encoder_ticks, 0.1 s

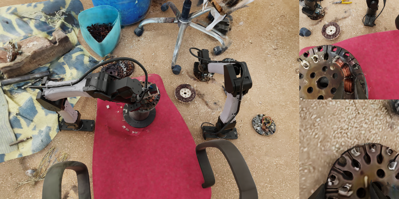R joints 16 113 64 -8 17 13, 457 -340 33, 59 -13 -80, -8 -99 10, 59. L joints -90 96 113 -68 -11 -8, 34 7 337, 21 -62 -76, -97 -24 -7, 14. Camera -294 -22 1043, 43 2 -90, 5 -100 0
2229,3338,2780,1961,2246,2201,59,1021,3140,3332,1274,1918,1954,14

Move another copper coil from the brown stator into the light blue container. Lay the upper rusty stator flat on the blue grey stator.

2228,3301,2800,1939,2240,2210,19,1016,3143,3374,1279,1913,1945,0
